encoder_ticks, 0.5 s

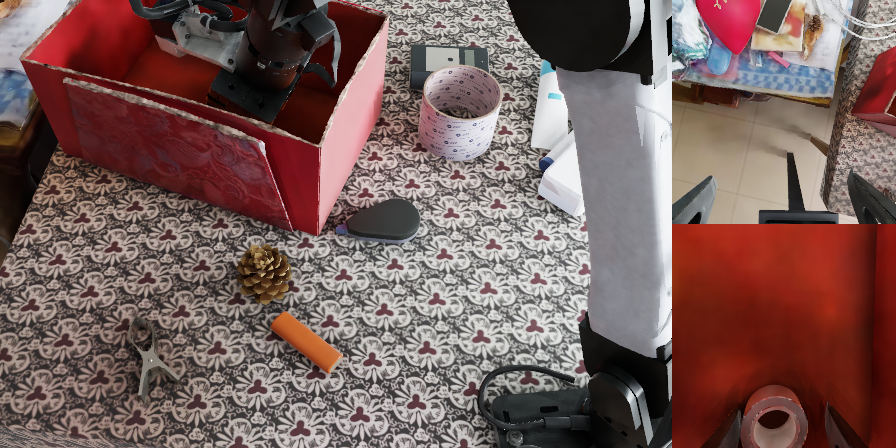R joints 38 115 76 -26 -2 -25, 360 -22 20, 30 29 -91, 87 -48 14, 55. L joints 12 76 98 -84 5 11, 270 356 302, 48 1 -88, 1 -100 -1, 92. Camera -170 -71 555, 58 -5 -82, -9 -100 0
2475,3361,2908,1755,2027,1767,55,2187,2914,3160,1090,2108,2175,92

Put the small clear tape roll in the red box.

2471,3308,2953,1670,2012,1756,56,2187,2914,3160,1090,2108,2175,92
